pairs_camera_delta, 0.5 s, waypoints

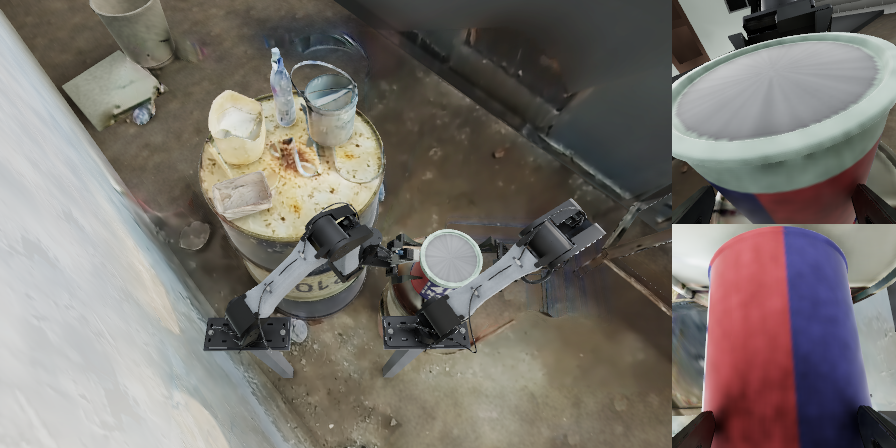R 398 121 1091, -76 18 62, -15 88 -45, 92. L 241 110 1110, 98 12 16, -8 97 -25, 92. Camera 1842, -1 -46 -89

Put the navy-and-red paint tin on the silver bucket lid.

R: position x=-29 y=+1 z=+23 rotation rx=-5.7 ry=-8.8 rz=+6.4 | L: position x=+20 y=-3 z=-7 rotation rx=+0.0 ry=+4.5 rz=+0.6
